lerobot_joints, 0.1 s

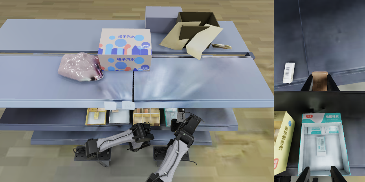R joints -37 23 19 -47 -24 -28, 179 -270 91, 70 0 -71, 0 -100 0, 34. L joints -73 176 65 37 -34 -56, 184 -32 -314, 60 -5 -80, -20 -98 -8, 21. Camera -169 -17 971, 54 -1 -84, 0 -100 1
{"right_j1.pos": -36.5, "right_j2.pos": 22.6, "right_j3.pos": 18.8, "right_j4.pos": -47.3, "right_j5.pos": -24.1, "right_j6.pos": -27.6, "right_grip.pos": 37, "left_j1.pos": -72.7, "left_j2.pos": 176.2, "left_j3.pos": 65.0, "left_j4.pos": 37.3, "left_j5.pos": -33.7, "left_j6.pos": -55.8, "left_grip.pos": 23}

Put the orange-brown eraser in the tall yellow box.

{"right_j1.pos": -36.5, "right_j2.pos": 22.6, "right_j3.pos": 18.8, "right_j4.pos": -47.3, "right_j5.pos": -24.1, "right_j6.pos": -27.6, "right_grip.pos": 37, "left_j1.pos": -74.6, "left_j2.pos": 163.2, "left_j3.pos": 52.8, "left_j4.pos": 40.1, "left_j5.pos": -23.8, "left_j6.pos": -50.9, "left_grip.pos": 0}
